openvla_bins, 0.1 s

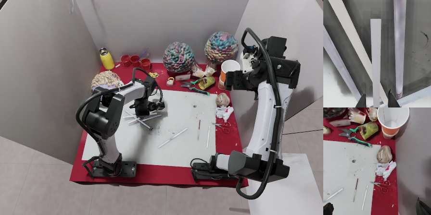R 290 -89 673, 2 -2 100, 100 1 -2, 92. L -106 38 947, -10 49 87, 19 86 -47, 24. Camera 877, -1 -47 -89

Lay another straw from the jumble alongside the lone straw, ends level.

128 128 128 128 128 128 255 128 128 128 128 128 128 62
